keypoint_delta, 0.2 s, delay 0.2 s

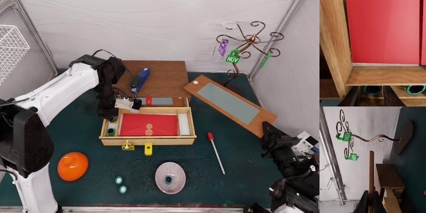R 361 470 287, -9 8 99, 6 100 -7, 6. L -167 558 376, 0 100 0, 2 0 -100, 33. Camera 688, 3 79 61, 100 -3 0

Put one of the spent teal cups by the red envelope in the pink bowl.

R500500500500506500500494501 L500500500499500521500500476
